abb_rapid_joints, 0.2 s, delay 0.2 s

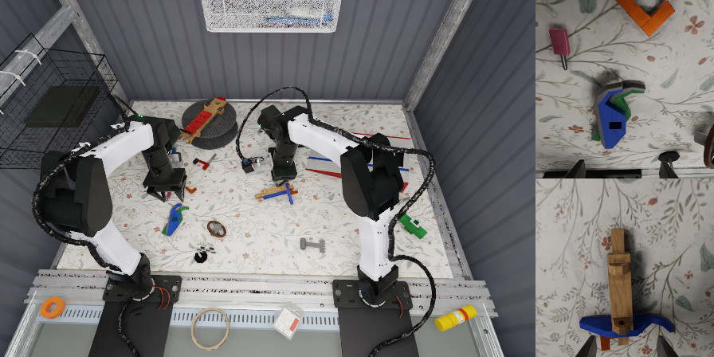R joints 36 114 94 -65 -6 -65, 311 -55 85, 0 13 -99, 98 20 3, 43. L joints -10 95 69 -76 5 -9, 235 251 85, -21 -5 -98, 1 -100 5, 52. Camera -189 -47 818, 56 3 -83, 3 -100 -1
T_ROB_R: MoveAbsJ [36.4,114.0,94.0,-65.1,-6.3,-65.5], vmax, fine, tool0;
T_ROB_R: g_MoveTo 42.8;
T_ROB_L: MoveAbsJ [-9.6,95.4,69.3,-75.8,5.2,-9.2], vmax, fine, tool0;
T_ROB_L: g_MoveTo 52.2;

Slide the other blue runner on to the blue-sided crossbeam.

T_ROB_R: MoveAbsJ [37.2,116.3,92.3,-62.3,-7.2,-67.2], vmax, fine, tool0;
T_ROB_R: g_MoveTo 43.2;
T_ROB_L: MoveAbsJ [-9.5,94.4,63.5,-73.8,3.3,-10.6], vmax, fine, tool0;
T_ROB_L: g_MoveTo 52.7;
